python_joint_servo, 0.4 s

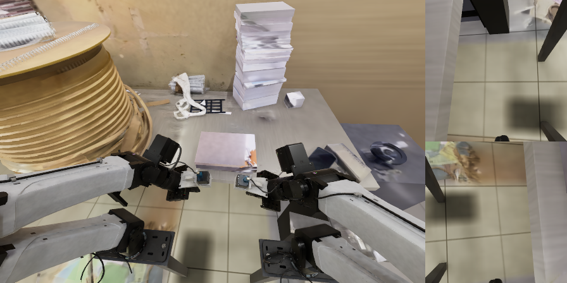R joints 15 51 19 -33 -29 -68, 161 -101 42, 23 57 -79, 97 -9 22, 0. L joints -23 62 21 -26 28 63, 163 74 33, 15 -58 -80, -98 -1 -18, 0. Camera -84 -20 552, 67 8 -74, 8 -100 -4
right.servo_j([0.262, 0.895, 0.328, -0.568, -0.509, -1.183])
right.gripper.move(0.000)
left.servo_j([-0.401, 1.076, 0.373, -0.448, 0.493, 1.107])
left.gripper.move(0.000)

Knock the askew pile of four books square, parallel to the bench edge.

right.servo_j([0.235, 1.160, 0.391, -0.319, -0.377, -1.098])
left.servo_j([-0.344, 1.321, 0.490, -0.241, 0.383, 1.086])
